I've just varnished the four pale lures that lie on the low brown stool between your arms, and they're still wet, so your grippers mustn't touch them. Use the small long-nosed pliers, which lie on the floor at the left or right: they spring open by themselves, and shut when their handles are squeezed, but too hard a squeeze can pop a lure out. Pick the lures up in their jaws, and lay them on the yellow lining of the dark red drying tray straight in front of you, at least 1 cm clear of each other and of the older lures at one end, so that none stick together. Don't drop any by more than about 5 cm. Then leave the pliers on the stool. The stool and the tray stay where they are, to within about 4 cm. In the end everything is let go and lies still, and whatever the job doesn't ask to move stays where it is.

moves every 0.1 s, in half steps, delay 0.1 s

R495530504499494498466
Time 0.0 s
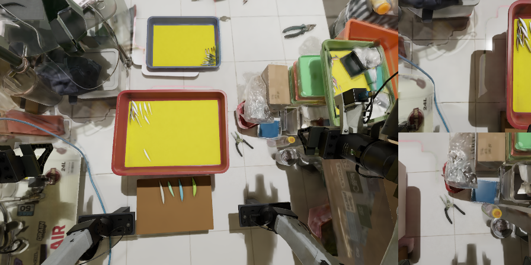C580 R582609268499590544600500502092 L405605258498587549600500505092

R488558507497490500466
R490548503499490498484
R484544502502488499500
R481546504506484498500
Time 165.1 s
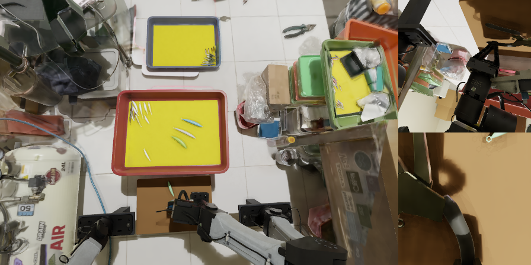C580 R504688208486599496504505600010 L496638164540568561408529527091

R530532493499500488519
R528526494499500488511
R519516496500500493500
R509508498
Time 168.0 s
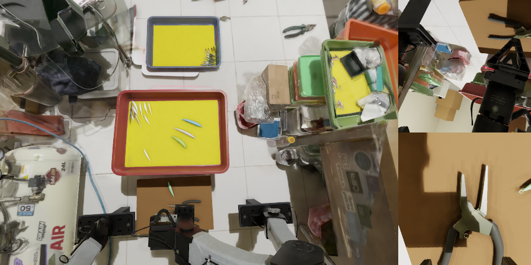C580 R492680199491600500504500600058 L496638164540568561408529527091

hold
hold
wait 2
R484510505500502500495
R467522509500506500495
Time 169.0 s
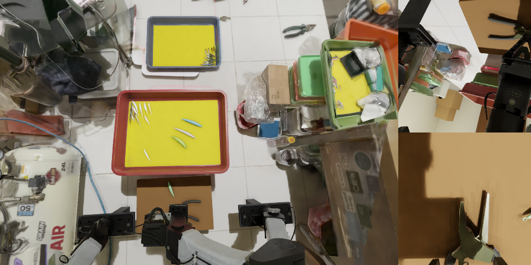C580 R485686199491600501504500600043 L496638164540568561408529527091

R493536510500506500500
R495532511
R501522512
R505516511
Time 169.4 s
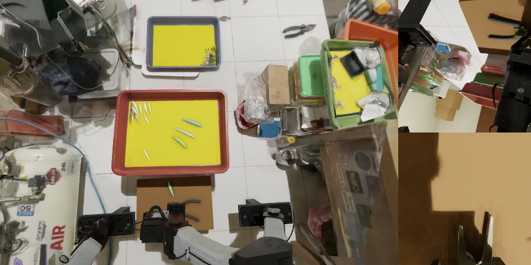C580 R483690199491600501505500600042 L496638164540568561408529527091

R505512511
R507512510
R507512510500504500495
R507512510500504500495
R513512508499504496490
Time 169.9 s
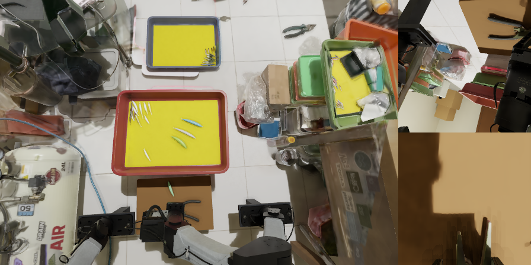C580 R482690200489599501505500600039 L496638164540568561408529527091

R515512504501504494490
R513510501499502496490
R510506500500500497490
R507504500499500498490
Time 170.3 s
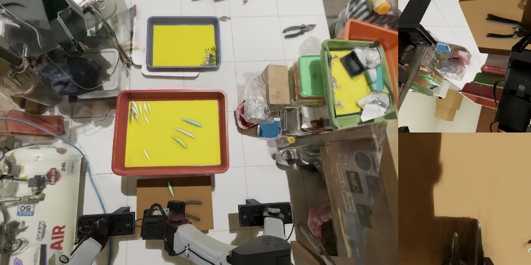C580 R483691201491600501507499600025 L496638164540568561408529527091

R503502500499500498490
R504502499499500498490
R502502499500500500495
R502500499500500500495
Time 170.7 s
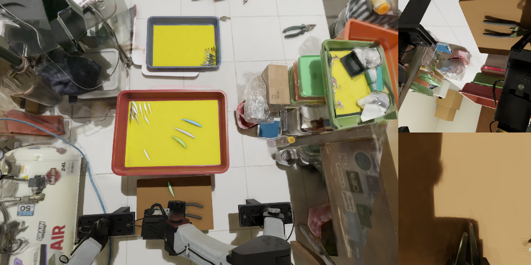C580 R484691201491600501507499600021 L496638164540568561408529527091

R502502499499500498495
R502502499500500500505
R502484499
R504468499
R506442498
R503416498
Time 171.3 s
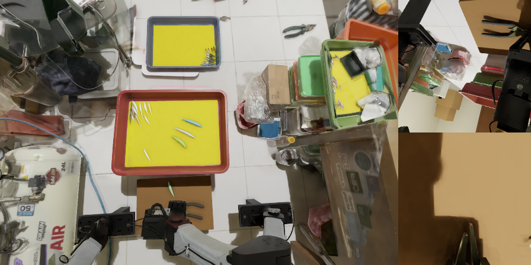C580 R487691200496600501507499600021 L496638164540568561408529527091

R492392499499500513500
R480376500500500520500
R467400499501500522500
R457426499501500522500
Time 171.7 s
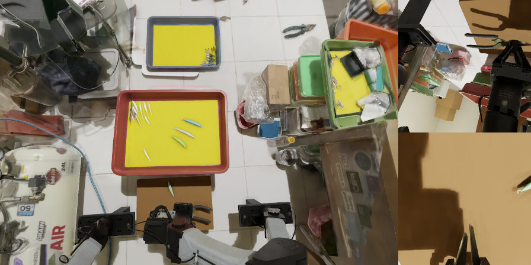C580 R491680200498600501507499600022 L496638164540568561408529527091

R462450498500500517500
R467456499501500514500
R467456499499500516500
R466456500500500517500
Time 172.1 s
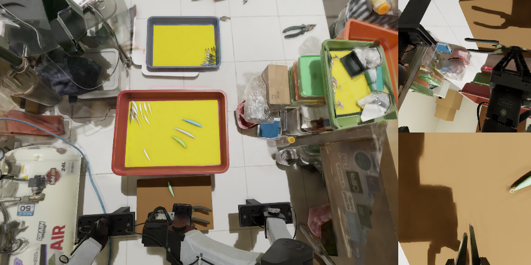C580 R490679200497600501507499600021 L496638164540568561408529527091

R472462498501500514500
R482472499500500510500
R492486499
hold
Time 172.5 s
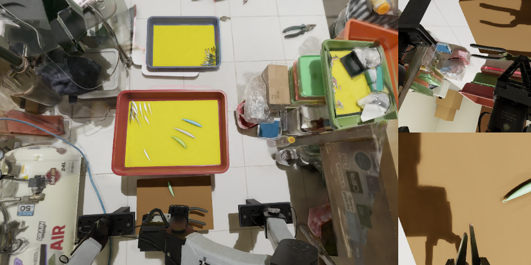C580 R487674200491600501508499600021 L496638164540568561408529527091

hold
hold
R506496495495510496500
R511494492491522492500
R511490487487534489500
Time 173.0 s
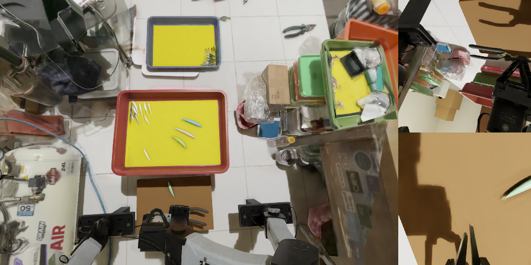C580 R488674200493600501510500600021 L496638164540568561408529527091

R509490486485542489500
R511494485482548486500
R514498485481550484500
R513500483480552483500
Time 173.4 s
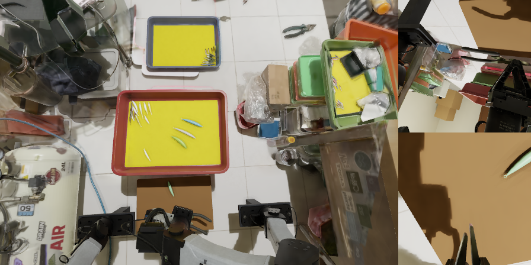C580 R491670198499600495532505595021 L496638164540568561408529527091

R514504482480552483500
R516504481479552481500
R519506481477552479500
R516506481477552479500
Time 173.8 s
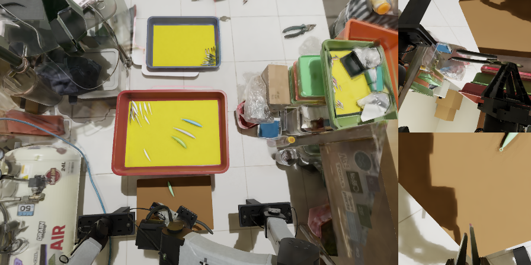C580 R494668196505599485555510583021 L496638164540568561408529527091

R516504481477550479500
R516504478477550479500
R516502478477550479500
R517502480477552479500
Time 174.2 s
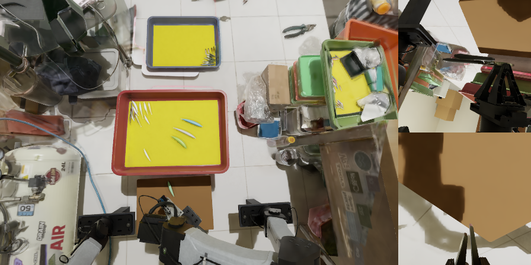C580 R496667194507596475574511566021 L496638164540568561408529527091

R520500480479552478500
R523500478478552477500
R529498476478550477500
R532498476476550478500
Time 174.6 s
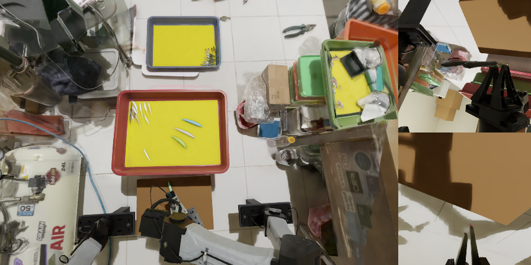C580 R497665192507593465589510544021 L496638164540568561408529527091

R537498476475550476500
R537498476475552476500
R534500475477552475500
R531500475477552475500
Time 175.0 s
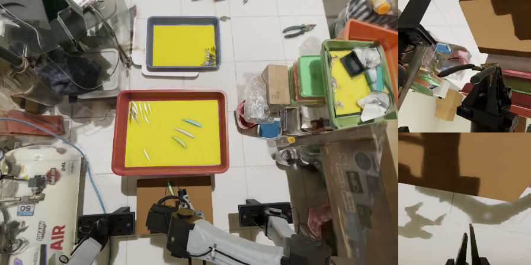C580 R501663190505589455598505520021 L496638164540568561408529527091

R529500476475550476500
R523504481479536481500
R521504482481532481500
R520504480483532483500
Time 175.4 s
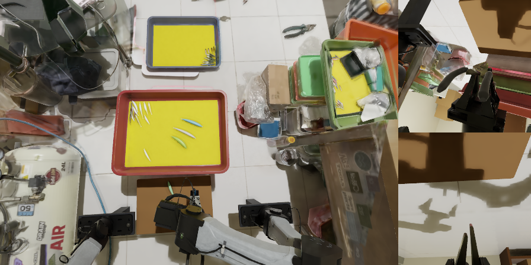C580 R503661188502585447600498500021 L496638164540568561408529527091

R521504482483532483500
R523502483481534484500
R523504483480536483500
R521506485484526485500
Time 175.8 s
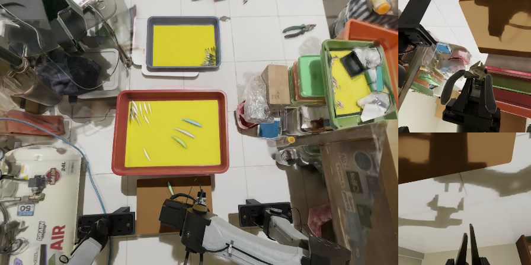C580 R505660186497582443598493484021 L496638164540568561408529527091

R515508487486516488500
R512512489491508492500
R511514492492506493500
R512514493492504493500
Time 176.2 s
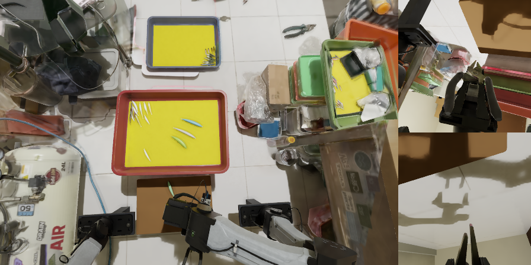C580 R505659186495581441597490478021 L496638164540568561408529527091

R514514492494502495500
R511510495495502496500
R505506496
hold
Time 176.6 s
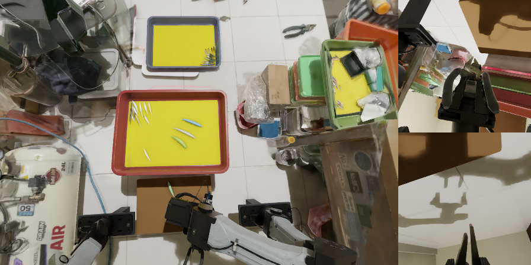C580 R507661185496579439597487477021 L496638164540568561408529527091

hold
hold
hold
L508518514501504502483
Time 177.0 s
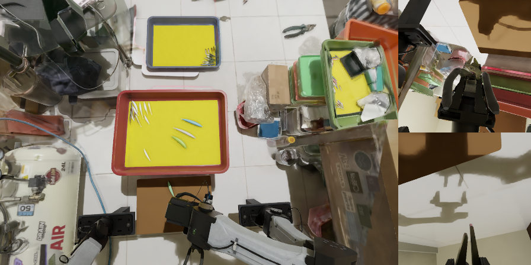C580 R507661184496579439596487477021 L496638164540568561408529527091

L517536530502506503483
L519546546506508505491
L515538554508508507500
L509520543506508505500
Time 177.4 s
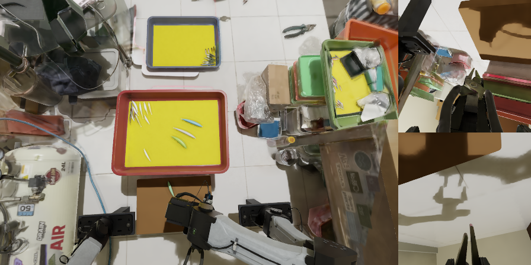C580 R507661185496579439596487477021 L500647168540569561408528529075

L509510536505508504500
L510508530503506500500
L507508530
L505506526
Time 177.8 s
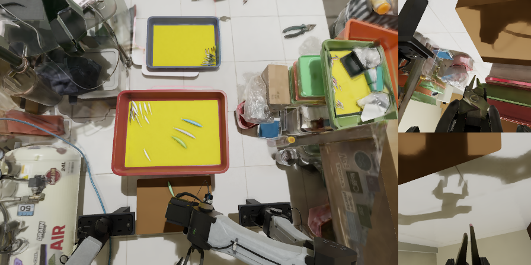C580 R507661185496579439596487477021 L502650172540569560409526531075

L504502522
L501498519
L501498519
L501500519
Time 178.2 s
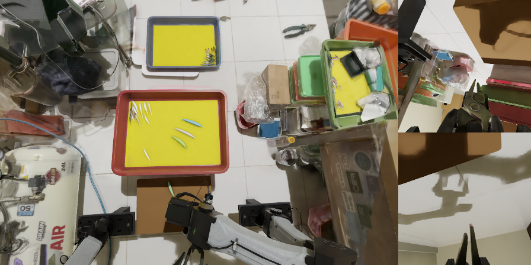C580 R507661185496579439596487477021 L503652174540569560409525532075

L504500519
L501498519
L499494516
L497492512
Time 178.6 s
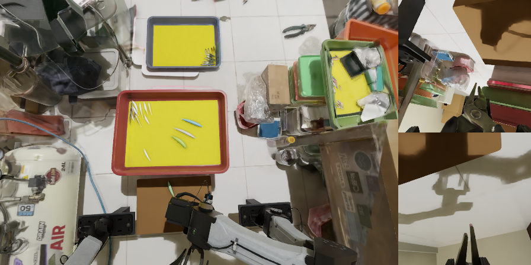C580 R507661185496579439596487477021 L504654176540569560409525532075

L499490508
L499490508
L498492507
L498496504
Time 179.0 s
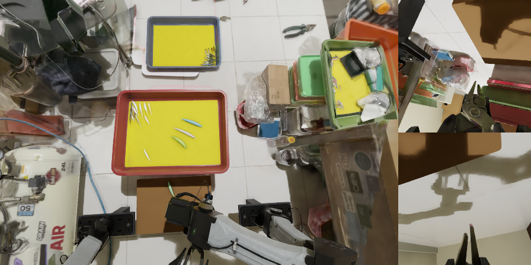C580 R507661185496579439596487477021 L504653177541569560409526532075

hold
hold
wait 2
L500502497
L500502497500500500488
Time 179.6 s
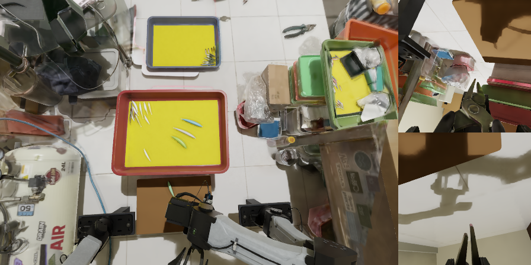C580 R507661185496579439596487477021 L504653177541568560409526532075

L502502499500500500488
L502502499500500500494
hold
hold
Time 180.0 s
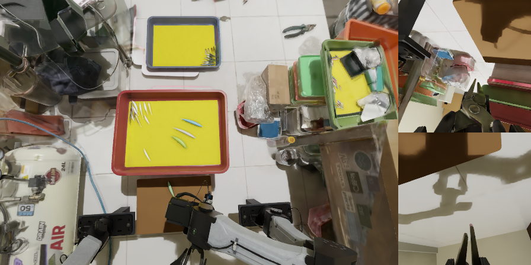C580 R507661185496579439596487477021 L504653177541568560409526532065

hold
L500502500501500502489
L500502500501500502489
L500502500501500502494
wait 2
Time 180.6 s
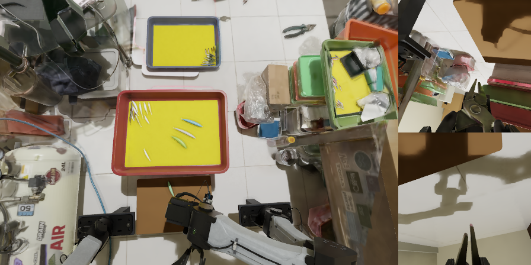C580 R506661185496579439596487477021 L504653177541568560409526532057

hold
L502502499500500500506
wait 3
R500502500500500500530
R500500500500500500530
R502500499499500498516
hold
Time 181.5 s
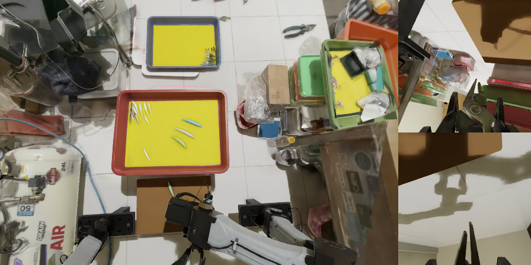C580 R506661185496579439596487477050 L504653177541568561409526532057

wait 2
R500480517
R502458533
R505444554504506505540
R503440565509512513540
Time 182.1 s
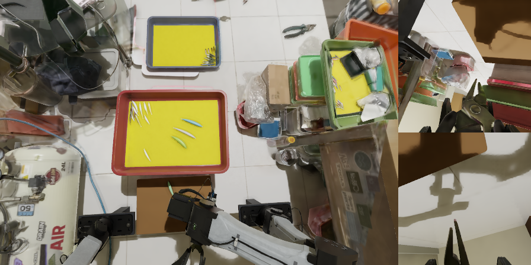C580 R509657188498578437595482474071 L504653177541568561409526532057

R509448560512512513521
R516446563519520516500 L489498508492492496500
R524448567523528515500 L477498517485482493500
R535452568525534511500 L465498526477472489500
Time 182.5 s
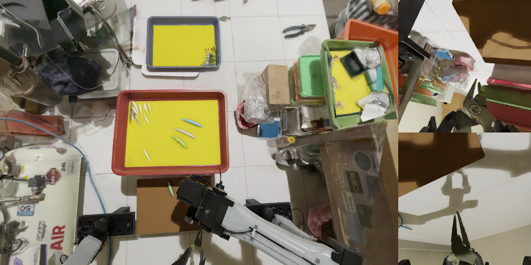C580 R512650198487581442591488461092 L504653177540569560409527530057

R545460564524538505500 L452498535469464485500
R551470559520542500500 L446496537465460483500
R553474558519542499500 L446498537463458483500
R554476557519542499500 L446502535463458483500
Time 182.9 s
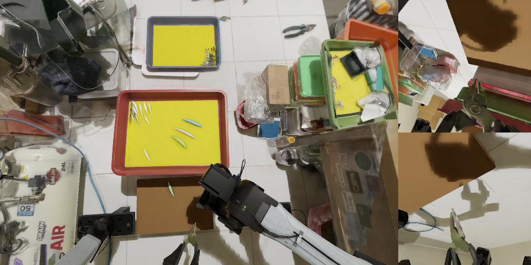C580 R518644208473585454582496444092 L498653182535573558407535512057

R553476555519542499500 L445504533462458486500
R553478553519544499500 L442506533462458486500
R553478553519544499500 L442506530462458486500
R555478551516544498500 L442506530462460486500
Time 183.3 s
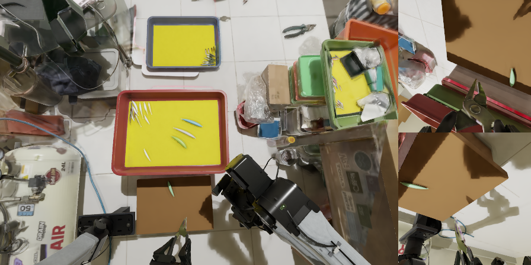C580 R526639219460588473564505423092 L490652190530581551412544482057

R554478550516542498500 L444506529462460486500
R552478551518542497500 L444508529462460486500
R549474551519542499500 L445508526462460486500
R551472552519542499500 L443510524462462488500
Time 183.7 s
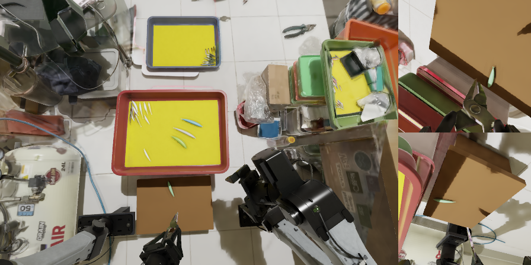C580 R534637228455589489544511411092 L482651196527586543423546457057

R547470550520540500500 L448510521462464488500
R534472537517528500500 L460512510470476492500
R529472533516526501500 L465512506474480495500
R525470534516524501500 L466514505476482495500
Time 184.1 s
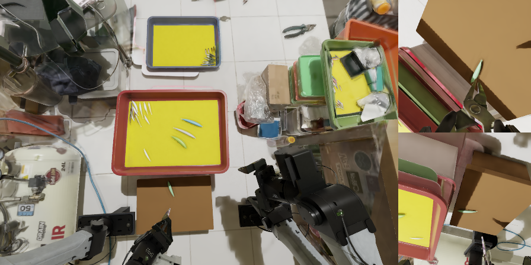C580 R540635233455589501529515405092 L477651200526589536433544440057

R523468535517524500500 L468512506476482495500
R520468535517520500500 L470510502479484495500
R516470525516516501500 L478510497483490497500
R515472524514514499500 L479512495484492499500
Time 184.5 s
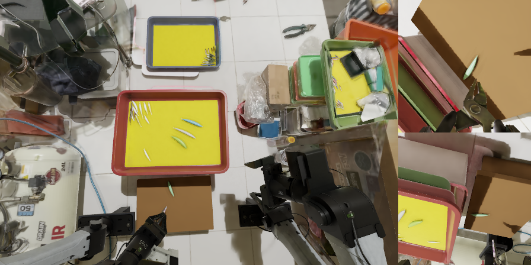C580 R543634236455589508518518403092 L473651203527591532441541431057

R514472522514512499500 L480512497484490499500
R513472525516514501500 L477512499484490499500
R513470525516514501500 L477510499486490498500
R515470524516514501500 L477510499485490496500
